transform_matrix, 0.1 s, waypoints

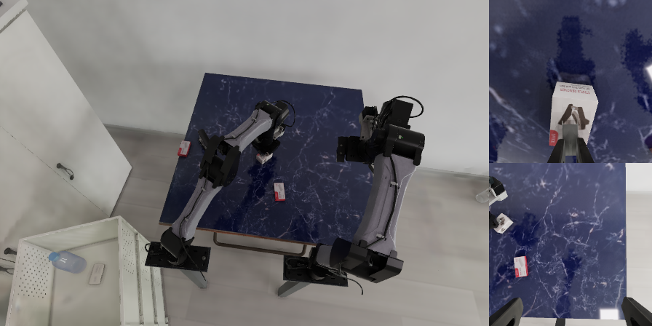R 274 -281 311, 48 -1 -88, -2 -100 1, 92. L 419 -30 50, 2 -1 -100, -59 -81 0, 12. Camera -174 11 947, 51 3 -86, 9 -100 2
right matrix: 0.877 -0.019 0.481 0.274 -0.014 -1.000 -0.014 -0.281 0.481 0.006 -0.877 0.311; gripper: 0.092
left matrix: 0.809 -0.588 0.018 0.419 -0.588 -0.809 -0.012 -0.030 0.022 -0.001 -1.000 0.050; gripper: 0.012

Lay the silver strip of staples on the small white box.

left matrix: 0.810 -0.584 0.058 0.423 -0.582 -0.812 -0.045 -0.033 0.073 0.003 -0.997 0.052; gripper: 0.005
